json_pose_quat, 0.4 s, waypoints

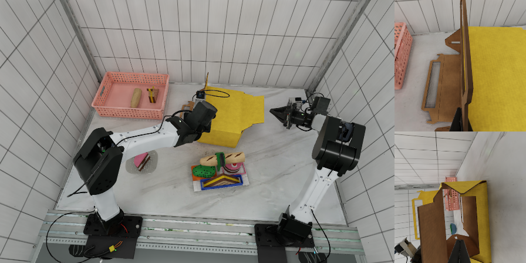R 484 -304 114, 50 82 -26, -11 -24 -96, 0. L 393 14 174, 82 -9 -57, -11 -99 0, 2. Camera -145 0 856, 56 3 -83, 5 -100 1
{"right": {"position": [0.484, -0.304, 0.114], "rotation": [0.581, -0.768, 0.205, -0.173], "gripper": 0.000}, "left": {"position": [0.393, 0.014, 0.174], "rotation": [0.027, 0.884, -0.050, 0.463], "gripper": 0.002}}

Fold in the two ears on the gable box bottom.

{"right": {"position": [0.540, -0.303, 0.087], "rotation": [0.632, -0.731, 0.195, -0.168]}, "left": {"position": [0.394, 0.014, 0.174], "rotation": [0.026, 0.884, -0.050, 0.464], "gripper": 0.000}}
